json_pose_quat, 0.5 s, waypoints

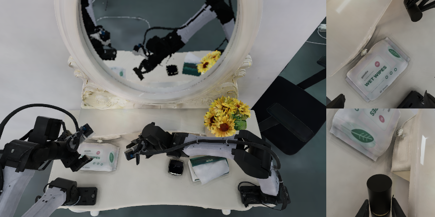R 199 144 90, 21 73 -65, 76 29 58, 25. L 142 324 196, 30 -33 -90, -76 -65 -1, 92. Camera -91 37 928, 49 -2 -87, -1 -100 1
{"right": {"position": [0.199, 0.144, 0.090], "rotation": [0.089, -0.430, -0.799, -0.412], "gripper": 0.025}, "left": {"position": [0.142, 0.324, 0.196], "rotation": [0.089, 0.883, -0.410, 0.210], "gripper": 0.092}}

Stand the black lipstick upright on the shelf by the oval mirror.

{"right": {"position": [0.242, 0.120, 0.149], "rotation": [0.223, -0.587, -0.572, -0.528], "gripper": 0.021}}
